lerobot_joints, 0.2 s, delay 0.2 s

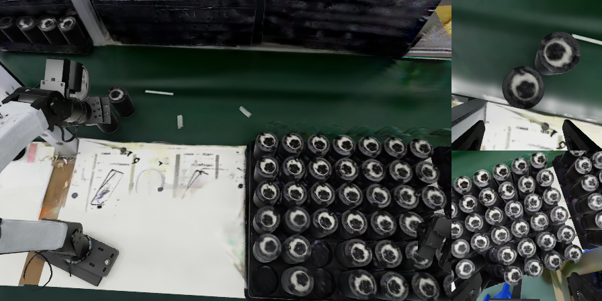R joints -13 75 97 -83 -6 -12, 272 -371 306, 49 0 -87, 1 -100 0, 95. L joints 15 81 58 -41 -9 -14, 317 440 123, 39 26 -88, 51 -86 -3, 84. Camera 70 -52 801, 38 16 -91, 38 -92 0
{"right_j1.pos": -12.7, "right_j2.pos": 75.5, "right_j3.pos": 97.0, "right_j4.pos": -83.3, "right_j5.pos": -6.3, "right_j6.pos": -12.2, "right_grip.pos": 100, "left_j1.pos": 14.8, "left_j2.pos": 80.8, "left_j3.pos": 58.1, "left_j4.pos": -41.0, "left_j5.pos": -8.9, "left_j6.pos": -13.7, "left_grip.pos": 89}

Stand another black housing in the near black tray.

{"right_j1.pos": -12.7, "right_j2.pos": 75.5, "right_j3.pos": 97.0, "right_j4.pos": -83.3, "right_j5.pos": -6.3, "right_j6.pos": -12.2, "right_grip.pos": 100, "left_j1.pos": 17.6, "left_j2.pos": 84.0, "left_j3.pos": 59.4, "left_j4.pos": -37.1, "left_j5.pos": -5.7, "left_j6.pos": -10.5, "left_grip.pos": 89}
